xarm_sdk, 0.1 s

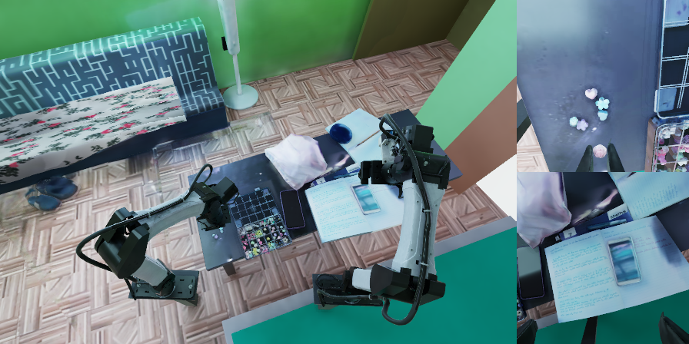R 277 -349 310, 47 1 -88, 2 -100 0, 92. L 201 143 63, 3 -3 -100, 27 -96 3, 9. Camera -142 -20 993, 52 2 -85, 3 -100 -1
right.set_servo_cartesian([277.5, -348.8, 310.4, -179.8, -28.0, 1.0])
right.set_gripper_position(850)
left.set_servo_cartesian([200.8, 142.7, 63.2, 178.0, -1.3, 15.9])
left.set_gripper_position(85)

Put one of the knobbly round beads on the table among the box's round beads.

right.set_servo_cartesian([277.5, -348.7, 310.6, -179.9, -28.1, 1.1])
left.set_servo_cartesian([203.3, 96.0, 78.0, 177.2, -2.0, 18.7])
left.set_gripper_position(31)
